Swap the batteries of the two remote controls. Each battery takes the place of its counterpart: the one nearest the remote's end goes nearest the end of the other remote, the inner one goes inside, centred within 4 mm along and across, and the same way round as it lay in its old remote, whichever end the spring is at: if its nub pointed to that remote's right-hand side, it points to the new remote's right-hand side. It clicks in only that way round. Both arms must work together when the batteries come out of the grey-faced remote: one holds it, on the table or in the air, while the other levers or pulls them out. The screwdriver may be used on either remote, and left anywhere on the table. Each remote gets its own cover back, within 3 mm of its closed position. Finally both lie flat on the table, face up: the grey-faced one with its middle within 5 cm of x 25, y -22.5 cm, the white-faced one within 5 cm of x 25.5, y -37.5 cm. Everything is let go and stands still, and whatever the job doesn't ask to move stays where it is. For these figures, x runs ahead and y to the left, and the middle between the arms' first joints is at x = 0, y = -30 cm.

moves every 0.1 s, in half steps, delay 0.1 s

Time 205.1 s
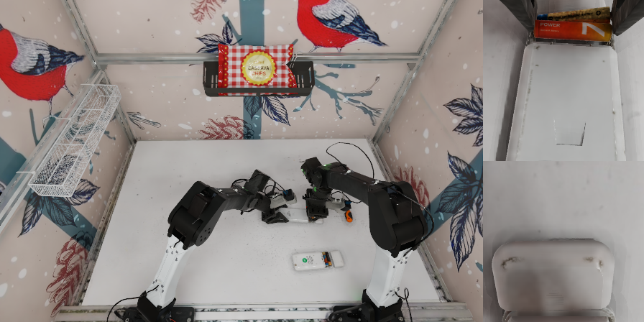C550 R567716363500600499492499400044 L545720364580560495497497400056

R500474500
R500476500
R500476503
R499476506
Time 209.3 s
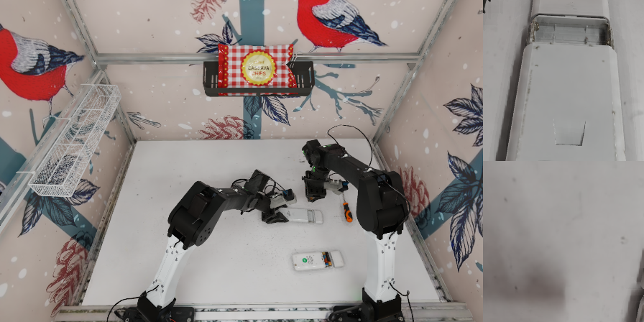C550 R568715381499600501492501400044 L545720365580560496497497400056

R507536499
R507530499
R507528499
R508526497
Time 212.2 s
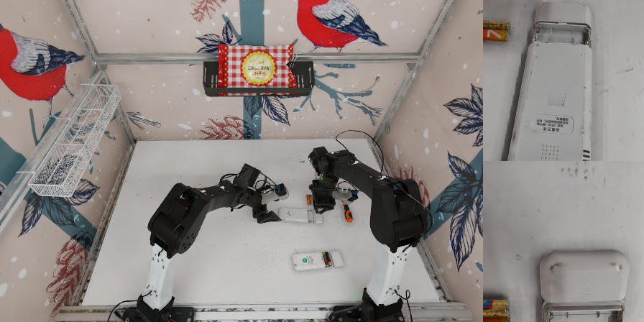C550 R572711365501600495494495400053 L535708361579561499500499400079

R492478425511492504500 L517488415498496497500
R493476427511494504500 L525484419501494494500
R491476428511494504500 L526474433504490492500
R490480426511494504500 L527470440507488489500
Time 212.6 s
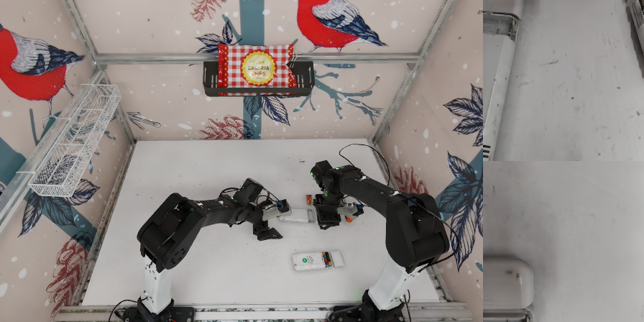C550 R572710349501600496499496400053 L536709343577563496499494400079

R492482422508496504500 L528470442508486491500
R493484424508498504500 L528472442508486491500
R494484428508498504500 L526472446507486489500
R494486451507500502500 L522472470507486489500
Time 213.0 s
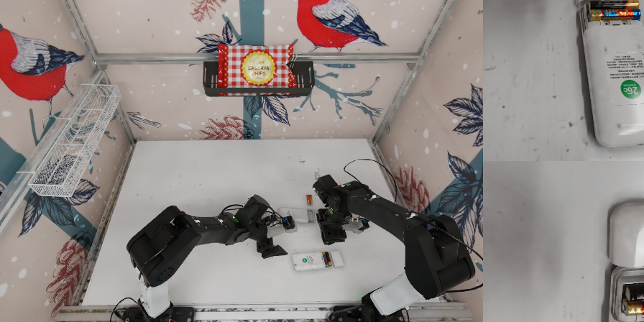C550 R572710336501600497503497400053 L538709331577564499502496400079

R493488459505502503505 L519472479505488491500
R494490464504502502505 L520472484505488491500
R498492458 L518474481505490491500
R497488464 L518476481505492491500
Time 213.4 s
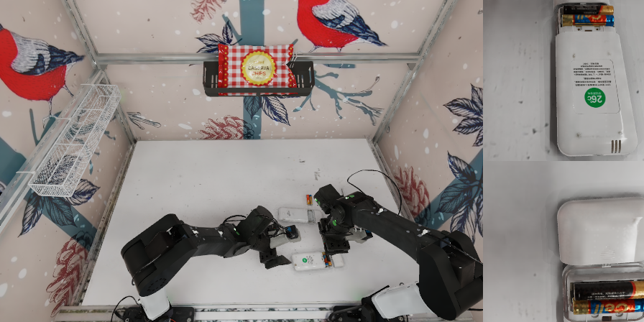C550 R572709329500600498505498400057 L539709325577564502506497400079

R496488470 L517476486504492489500
R498490471501502502500 L515474493504492489500
R499492473 L513474494504494489500
R500492474 L515472493504494489500
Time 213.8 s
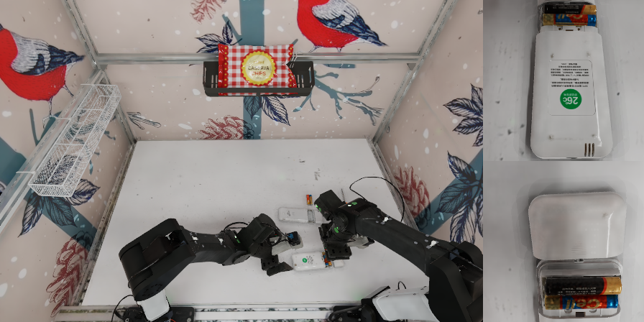C550 R572709325500600500506500400057 L540709321577564504507497400079

R500490474 L514474492504496489500
R499490476 L514474492505496491500
R498490478 L513474497505496491500
R499492486 L512474503504496489500
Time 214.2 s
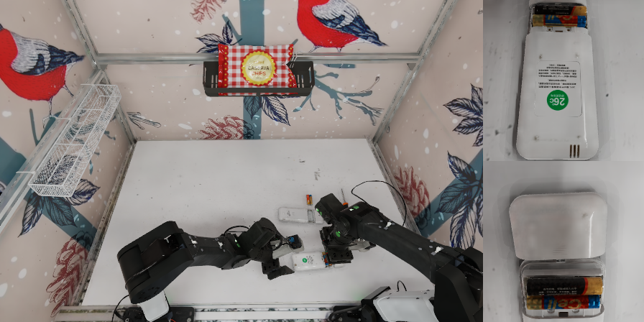C550 R572709322500600500506500400057 L541709318577564505508497400079

R498492488 L512474506504496489500
R500492490 L511476507503498490500
R500492490 L512476506503498490500
R500492490 L512476506503498490500
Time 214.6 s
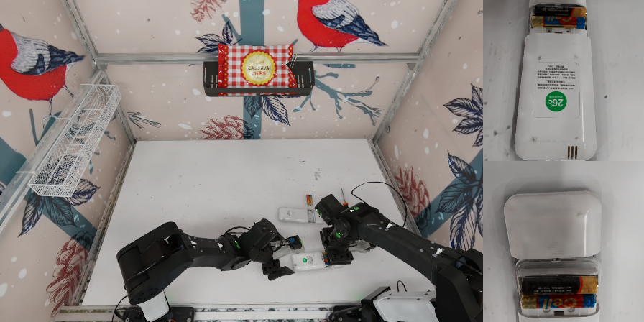C550 R572709322500600500506500400057 L541709318577564505509497400079

R500492490 L512474506503498490500
R500492490 L512474506505498491500
R498494491 L512476506505498491500
R498496494 L512476506505498491500
L512474506503500490500
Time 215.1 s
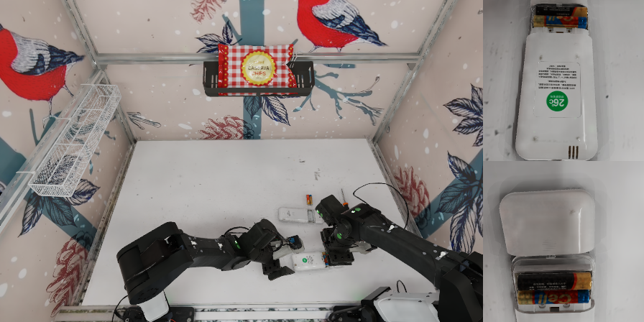C550 R572708321499600500505500400057 L541709318577564506510498401079

L512474506503500490500
L512474506503500490500
L512474503503500490500
L512474503503500490500
L512474503503500490500
L512474506503500490500
L512474506503500490500
L511476504503500490500
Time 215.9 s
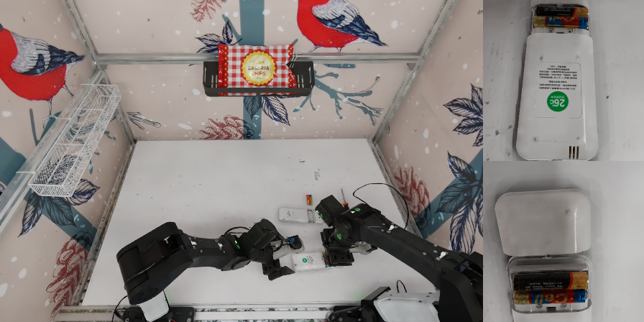C550 R572708321500600500505500400057 L541709319577564506510498401079

L512476503503500490500
L512478503503500490500
L511478504503500490500
L511480504504500492500
L510480503504500492500
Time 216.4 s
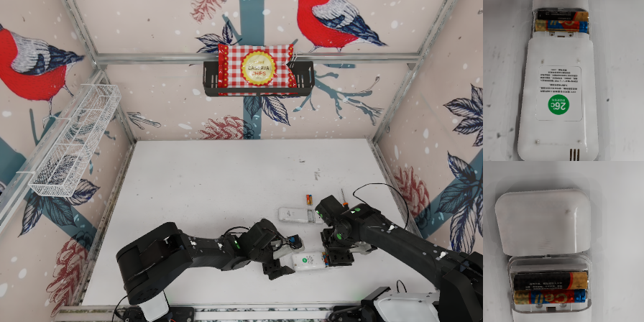C550 R572708321500600500505500400057 L541709319577563506510498401079

L510480503502500493500
L527502504502500493500
L539518505502500493500
L543526506502500493500
L544526511502498493500
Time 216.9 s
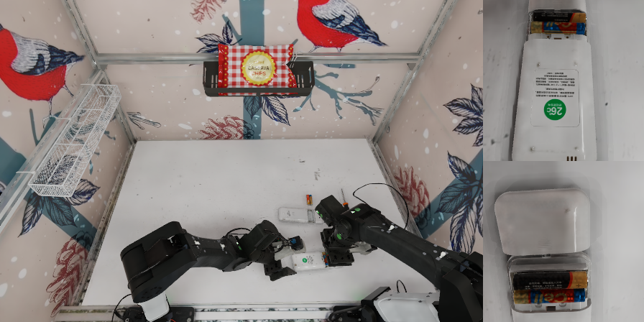C550 R572708321499600500505500400057 L543713318577564505509497400079

L545512515505498491500
L546504517506498488500
L544502514504498489500
L536500513505498491500
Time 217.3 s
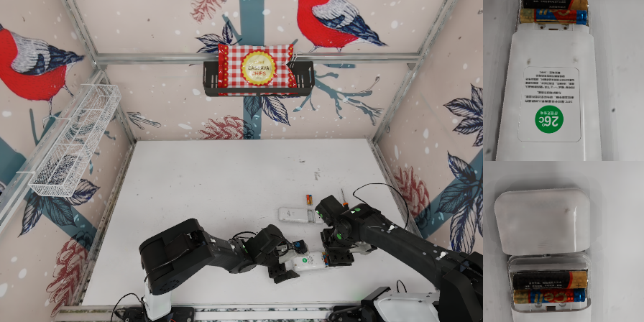C550 R572708321499600500505500400057 L547717318577563505509497400079

L533498512504498492493
L530498512504498492493
L530502512504498492500
L530504512502498493500
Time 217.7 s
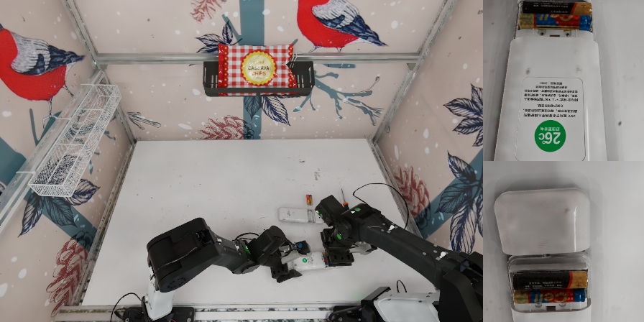C550 R572708321499600500505500400057 L548718319578563506509498400073

L530504509502498493500
L526498510502498493500
L523494510504498492500
L520492509503500495500
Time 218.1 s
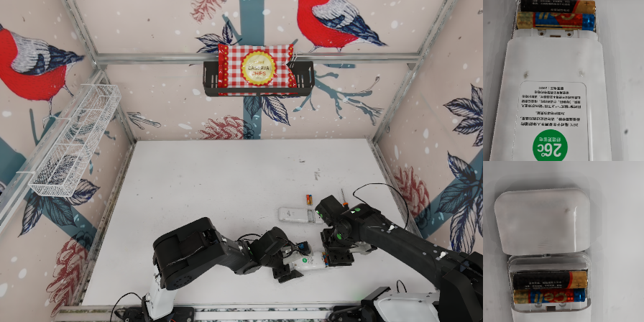C550 R572708321499600500505500400057 L550720319578562506509498400073

L519494508503500495500
L519494508
L515496506
L515498506
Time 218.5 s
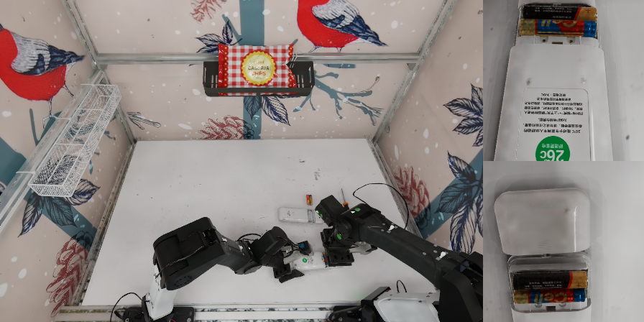C550 R572708321499600500505500400057 L550720319578562506510498400073

L515498506
L515498506
L515496506
L515496506
L513496507
L512496506
L512496506
L512496506
L512496506
L512496506
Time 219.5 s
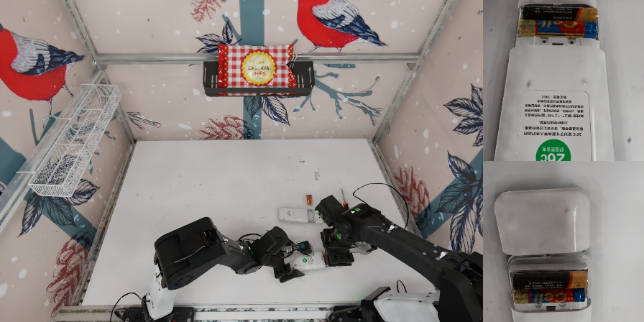C550 R572708321499600500505500400057 L551720319578562506509498400073

L511494504
L507496502
L503496500
hold
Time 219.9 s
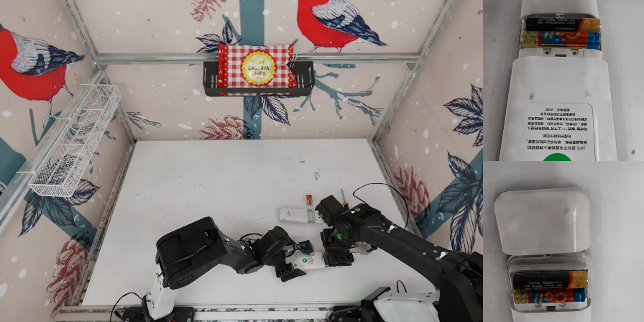C550 R572708321499600500505500400057 L552719320579561507509499400073

hold
hold
L500500500500500500469
L500500500500500500469
L500500500500500500484
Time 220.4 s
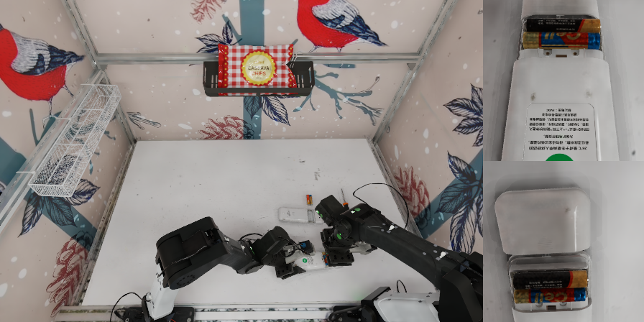C550 R572708321499600500505500400057 L552719320579561507510499400054

L500500500500500500489
L500500500500500500489
L500500500500500500489
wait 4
R504516505500494500500
R506528508500490500500
R507538509500488500500
R507540505499488498500
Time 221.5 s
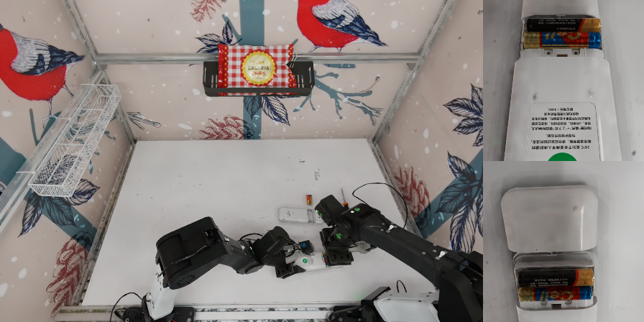C550 R571709322499600500507500400057 L552719320579561507510499400054

R507538502499492498500
R507534502
R508534501
R510530500
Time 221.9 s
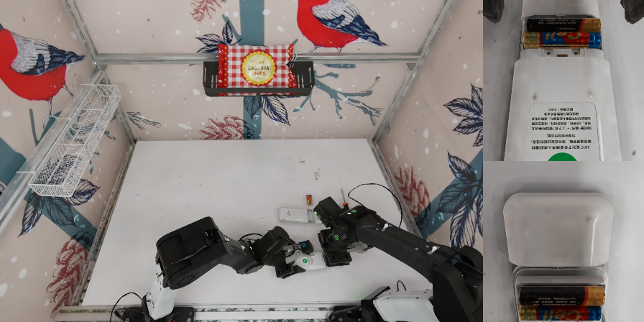C550 R571713322499600500511500401057 L552719320579561507510499400054

R507530499
R509530498
R508530497
R509526495
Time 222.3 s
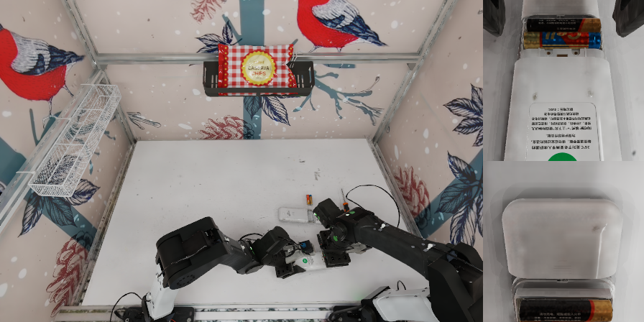C550 R571715323499600501511501401057 L552719320579561507510499400054

R508520497
R509518495
R509516495
R511516494
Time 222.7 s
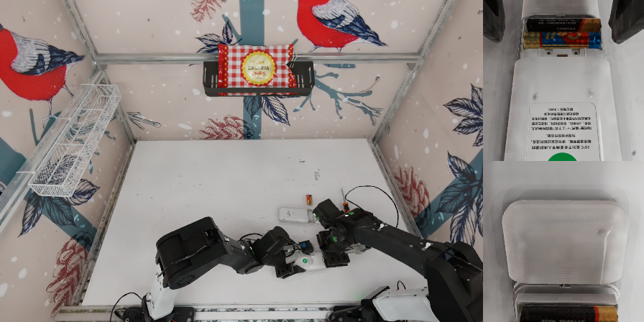C550 R571716323498600501511501401057 L552719320579561507510499400054

R509516493
R509516493
R509516493
R509516493
R509516493
R511512494
R506506498
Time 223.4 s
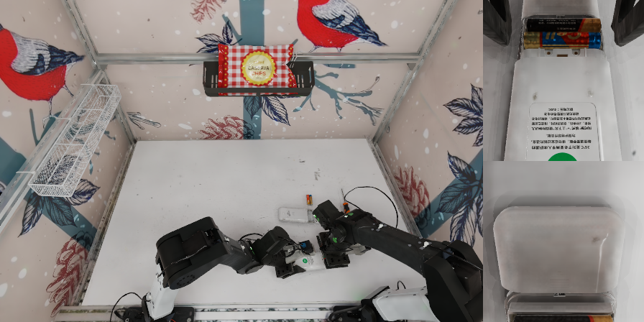C550 R572718322499600500511500401057 L552719320579561507510499400054

R503502500
hold
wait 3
R506502501
R508500501500502500500
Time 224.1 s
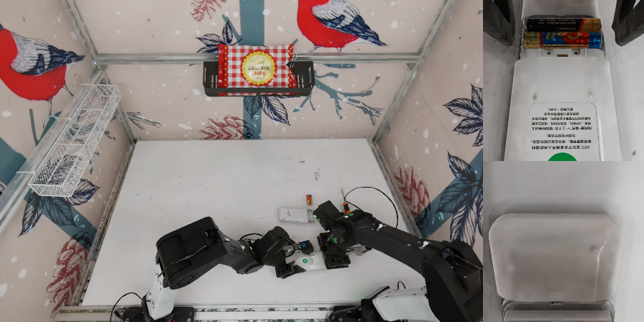C550 R572718322499600500511500401057 L552719320579561507510499400054

R507500502
hold
hold
hold
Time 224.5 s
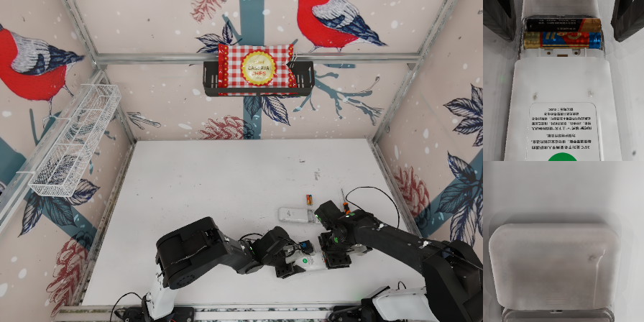C550 R573718322499600499511499401057 L552719320579561507510499400054

hold
R500498500
R498498501500500500495
R498498501500500500495
R500498500500500500491
R498498501500500500491
R498498501500500500491
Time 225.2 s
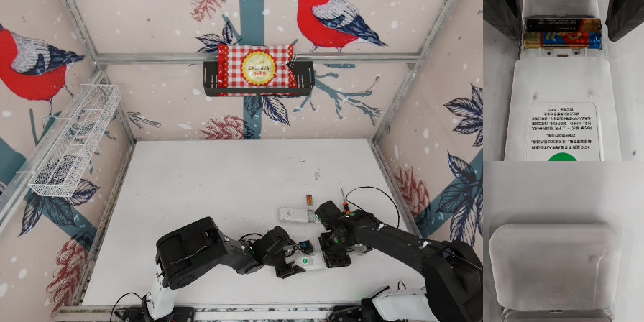C550 R573718322499600500510500401047 L552719320579561507509499400054

R499498498500500500491
R500498497499500498491
R500498497499500498495
R500498497499500498495
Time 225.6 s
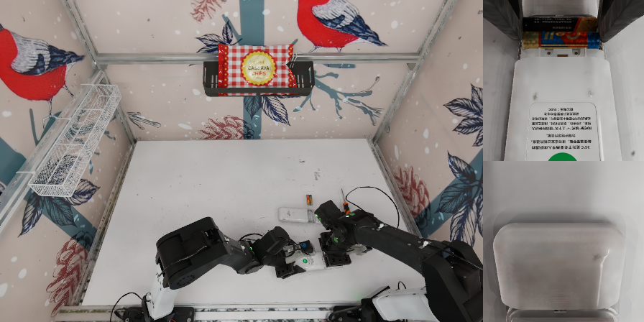C550 R573718323499600500510500401044 L552719320579561507509499400054

R500498497499500498495
R500498497499500498506
hold
hold
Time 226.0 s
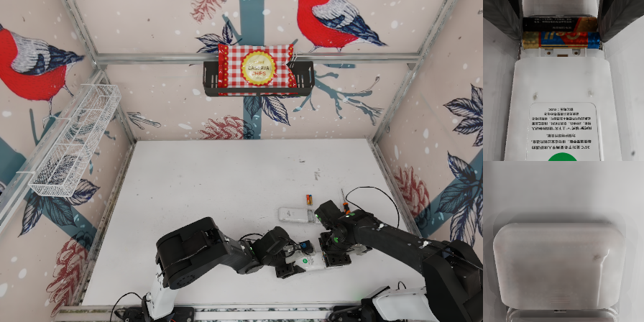C550 R573718323499600500510500401044 L552719320579561507509499400054

hold
hold
hold
hold
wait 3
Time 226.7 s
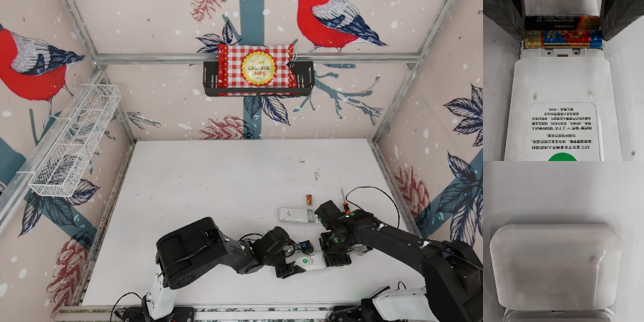C550 R573718322500600499510499401044 L552719320579561507509499400054

R498490501
R500482503
R498474504
R495470507
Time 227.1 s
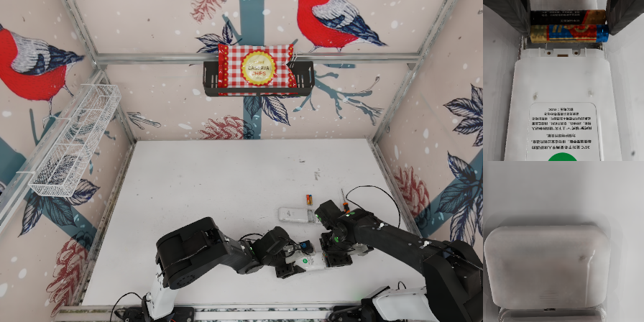C550 R574717321501600498510497401044 L552719320579561507509499400054

R493476508505500503500
R495484507505500503500
R495492507505498503500
R495494509505498503500
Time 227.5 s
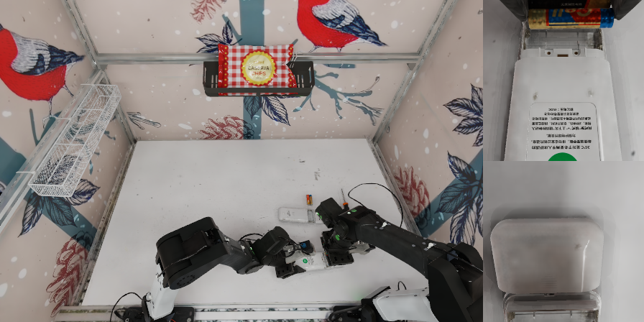C550 R574714321501600497510497401044 L552719320579561507509499400054

R493494511507498505500
R493494511507500505500
R493494511507500505500
R493494511507498505500
R492494509507498505500
R492494509507498505500
R492494509507498505500
R493494511507498505500
R493494511507498505500
R492496509505498503500
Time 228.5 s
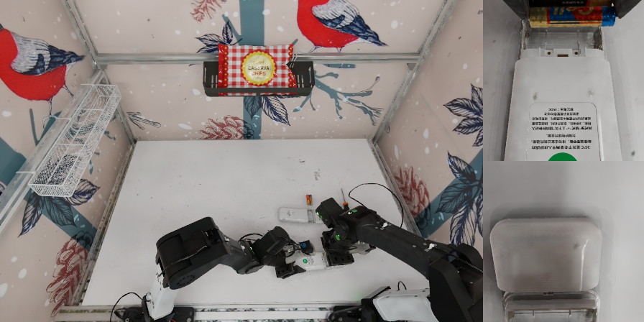C550 R574714321501600498510497401044 L552719320579561507509499400054

R493496508505498503500
R493496508
R495498509
R493498508
R493498508
R495498509
R495498509
R493498508
R493498508
R495498509
R495498509
R492476522505502503500
R489454537505502503500
R485456565505506503500
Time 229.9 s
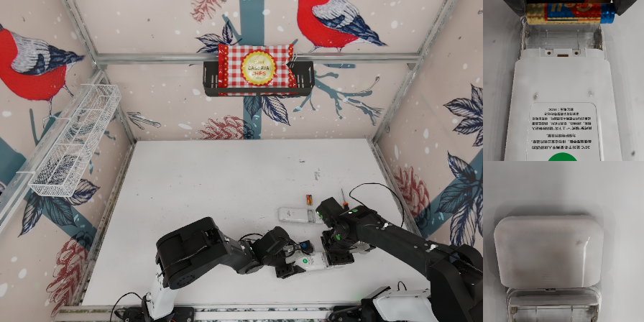C550 R573711323500600499510499400044 L552719320579561507509499400054

R485474581501510502500
R492498573497510500500
R490504574497508500500
R488500581501508502500
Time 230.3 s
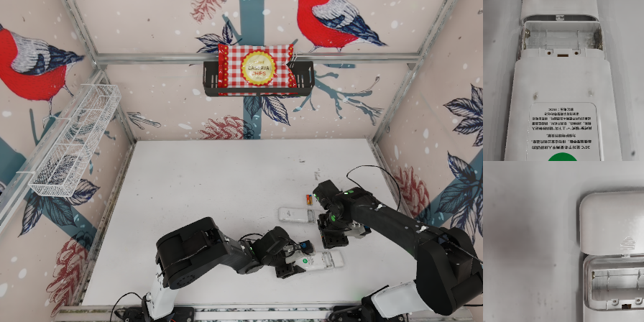C550 R571708334500600499505499400044 L552719320579561507509499400054

R486498582502508503500
R487498584502510503500
R488500576501510502500
R489500570501508502500
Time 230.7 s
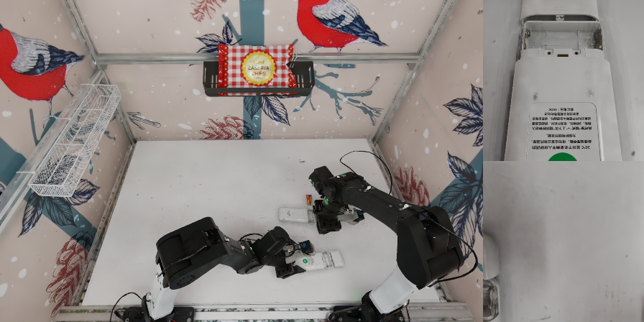C550 R569707347500600499500499400044 L552719320579561507509499400054

R491502553501508502500
R495502542501508502500
R497504535500508500500
R496506534498506501500
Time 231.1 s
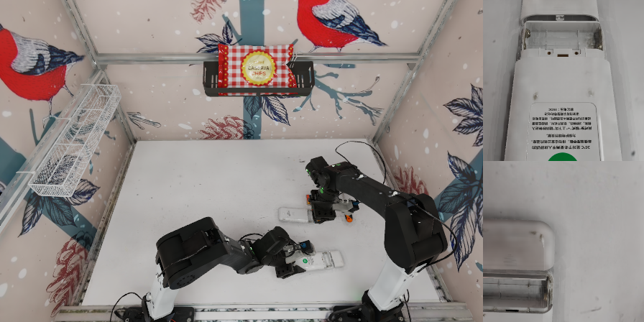C550 R568707356500600500496500400044 L552719320579561507509499400054

R497508528
R497506525501504502500
R497506522501504502500
R497504525
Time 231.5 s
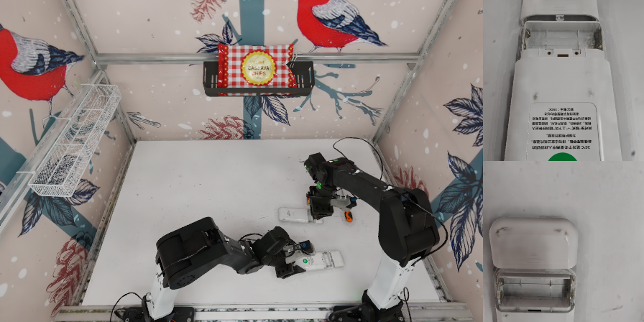C550 R567708359500600499495499400044 L552719320579561507509499400054

R498506527501506502500
R499506521
R500506513
R499504508
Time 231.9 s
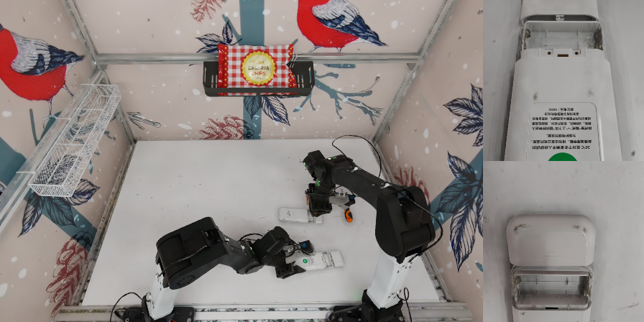C550 R567708362500600500494500400044 L552719320579561507509499400054

R499504508
R499504508
R499504508
R499504508
R499504508
R499504508
R499504508
R499504508
R499504508
R498502507
R498500507
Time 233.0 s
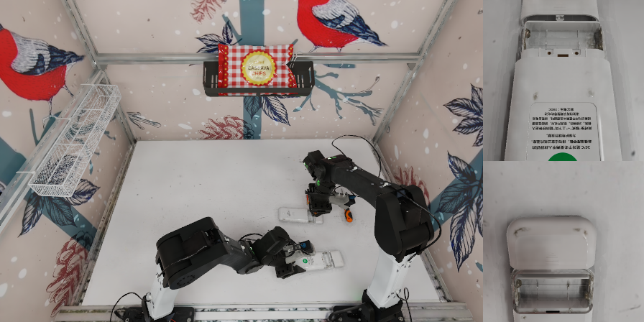C550 R567708362500600499493499400044 L552719320579561507509499400054

R497500505
R497500505
R497500505
R498500504
R498500504
R498500504
R497500505
R497500505
R497500502
R497500502
R497500502
R497500502
R494516505
R492528506
R492536506
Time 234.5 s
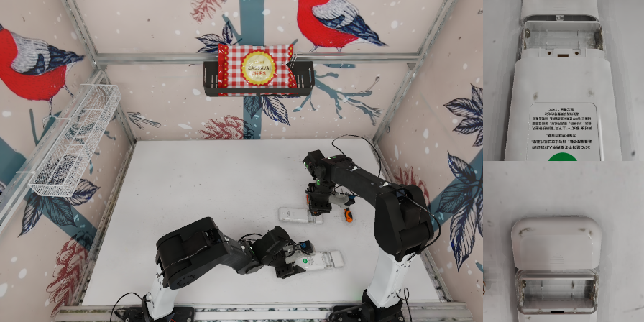C550 R567709363500600500493500400044 L552719320579561507509499400054

R493534501
R496532495
R495528494
R497528492
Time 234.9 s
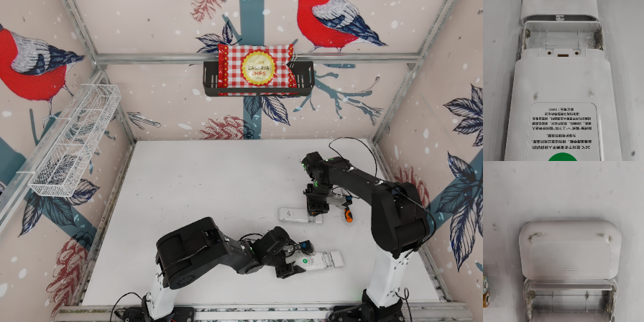C550 R566713365500600501492501400044 L552719320579561507509499400054

R495526491
R497526490
R497528490
R498526488
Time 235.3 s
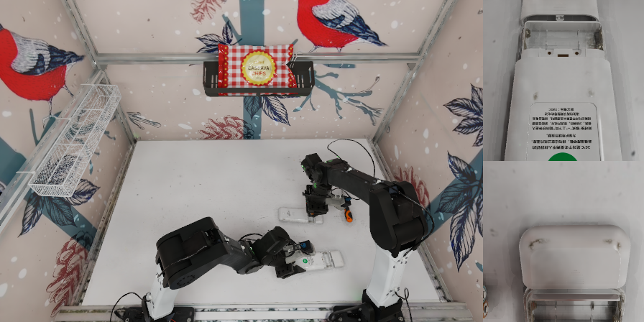C550 R566715365499600501492501400044 L552719320579561507509499400054

R497522487
R498516488
R497512490
R498512488
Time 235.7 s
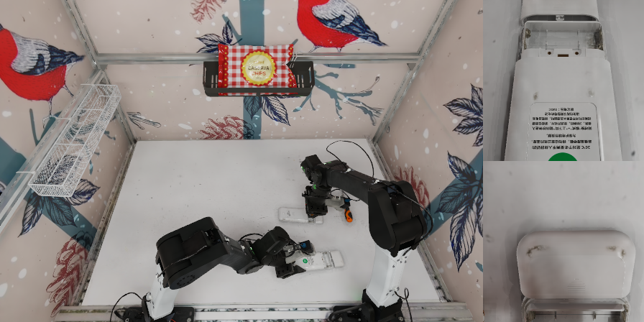C550 R566716365499600501492501400044 L552719320579561507509499400054

R497512487
R497512487
R497512487
R499512486
R500512487
R498510488
R498508491
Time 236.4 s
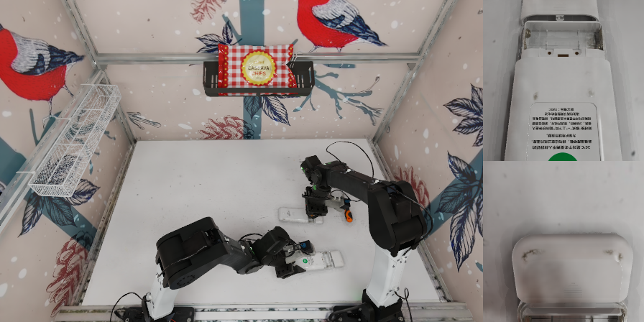C550 R566717365500600501492501400044 L552719320579561507509499400054

R498508491
R498508491
R498508491
R500508490
R500508490
R499506493
R498504494
R499504496
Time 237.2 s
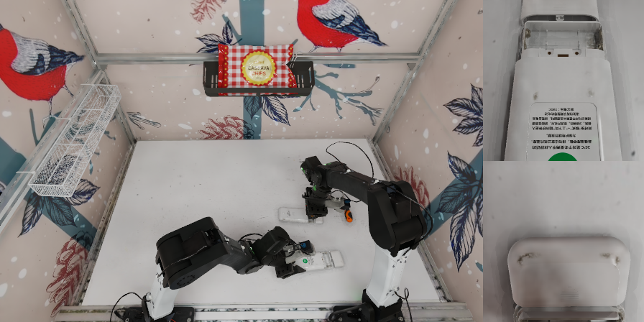C550 R566718364500600501492500400044 L552719320579561507509499400054

R499504496
R499504496
R498504494
R498504494
R499504496
R499504496
R499502493497498500500
R500502490
R500502490
R500500490
R499500493
R499500493
R499500493
R499500493
R499500493
R499500493
R499500493
R499498493
R499498496
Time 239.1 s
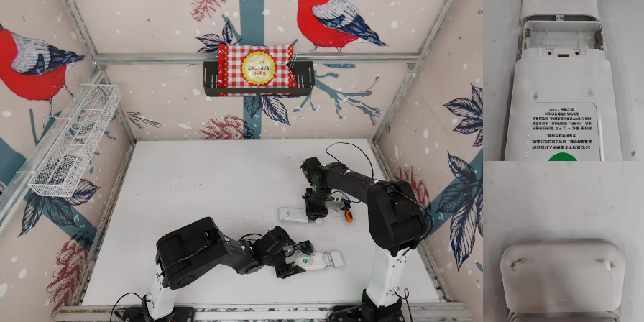C550 R567718363500600500492500400044 L552719320579561507509499400054

R498498497
R498496497
R498496497
R498496497
R498496497
R498496497
R498496497
R499496498
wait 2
